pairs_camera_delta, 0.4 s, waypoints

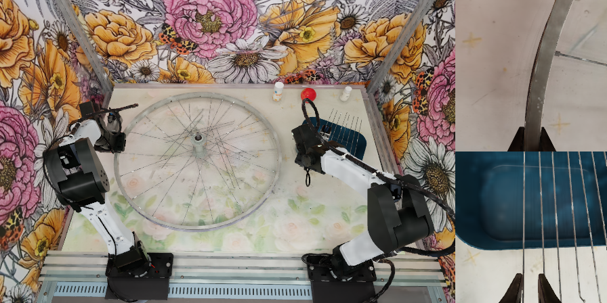R 298 28 957, 32 4 95, 87 37 -31, 17. L -400 -16 1028, 3 21 98, 100 1 -4, 14. Camera 928, -1 -51 -86

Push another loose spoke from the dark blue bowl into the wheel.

R: position x=-7 y=-10 z=-5 rotation rx=+2.6 ry=-2.6 rz=+0.3 grip=+1 | L: position x=-6 y=+36 z=-21 rotation rx=+2.1 ry=-8.0 rz=-11.7 grip=-4
